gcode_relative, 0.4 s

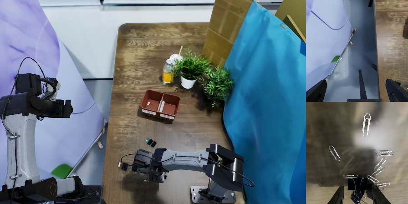R 87 -48 27, 0 2 -100, 100 -9 0, 44. L 274 352 312, 46 0 -89, 0 -100 0, 92. Camera -111 -20 965, 55 -1 -84, 0 -100 1

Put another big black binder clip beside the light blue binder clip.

T1 G91 G1 X-0.4 Y-0.3 Z0.1 A0.1 B-0.1 C0.0 S42.5
T2 G91 G1 X0.0 Y0.0 Z0.0 A0.0 B0.0 C0.0 S92.2
